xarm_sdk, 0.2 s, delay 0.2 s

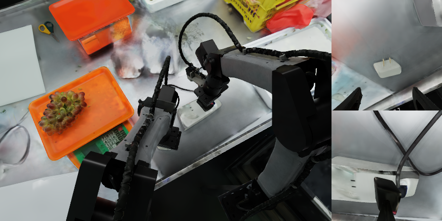R 347 -228 77, 0 0 -100, 26 -96 0, 0. L 266 -18 69, -10 -1 -99, -60 -80 7, 73. Camera 137 26 729, 33 -14 -93, -39 -92 0
right.set_servo_cartesian([347.3, -227.5, 76.7, -179.8, 0.1, 15.3])
right.set_gripper_position(0)
left.set_servo_cartesian([265.7, -18.5, 68.7, 176.1, 4.5, -37.1])
left.set_gripper_position(669)

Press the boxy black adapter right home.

right.set_servo_cartesian([341.1, -223.9, 118.7, -183.3, -4.7, 20.4])
left.set_servo_cartesian([260.0, -20.3, 20.5, 176.0, 0.7, -38.5])
left.set_gripper_position(660)
